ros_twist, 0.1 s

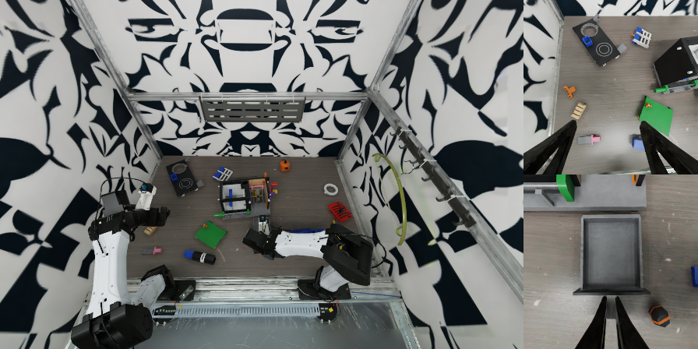R 187 -71 39, 49 5 -87, 11 -99 1, 12. L 239 353 210, 62 -5 -78, -10 -100 -1, 89. Camera -129 -46 891, 63 -2 -77, -1 -100 1

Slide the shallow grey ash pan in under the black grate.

right_twist: {linear: {x: 0.052, y: 0.028, z: 0.012}, angular: {x: 0.02, y: -0.05, z: 0.06}}
right_gripper: {position: 0.000}
left_twist: {linear: {x: 0.000, y: 0.000, z: 0.000}, angular: {x: 0.00, y: 0.00, z: 0.00}}
left_gripper: {position: 0.090}
